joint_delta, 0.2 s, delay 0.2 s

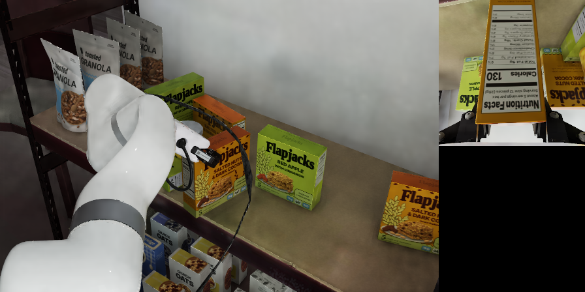R joints 40 -26 -67 -37 67 -121, 425 189 169, 69 -15 -71, 21 98 0, 40. Camera -213 -326 744, 66 50 -56, 60 -80 0

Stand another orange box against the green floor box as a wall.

R514545469491496520460
